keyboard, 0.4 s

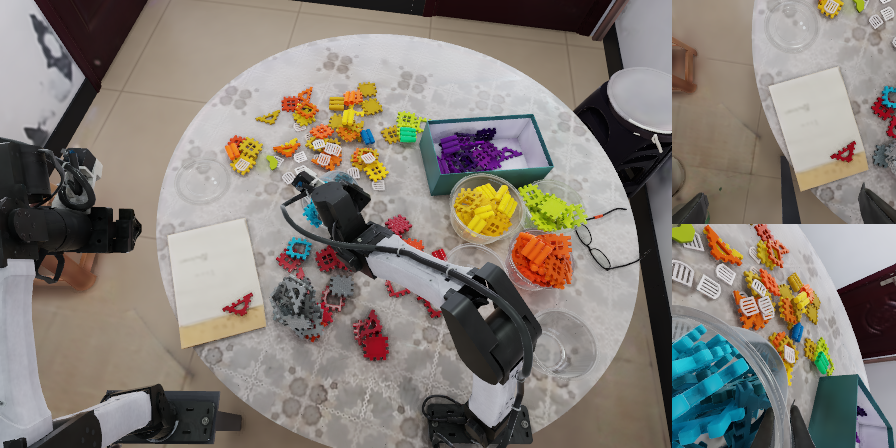R 32 774 474, 0 46 89, 55 -74 39, 8. L -354 613 292, 2 89 45, 100 -2 -2, 92. Camera 927, 2 90 44, 100 -2 0

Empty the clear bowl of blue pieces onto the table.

R> a10 r3 s12 i11 q5 l11 x8
